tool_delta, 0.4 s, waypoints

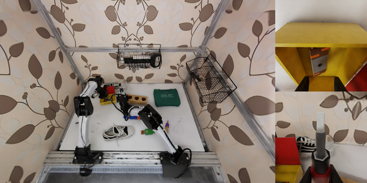R -158 790 635, -21 13 97, 98 5 21, 29. L -311 856 631, 26 96 7, -18 -2 98, 38. Camera 912, -1 77 63, 100 1 0

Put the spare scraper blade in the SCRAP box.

R470504501499494496471 L487494448501500500499
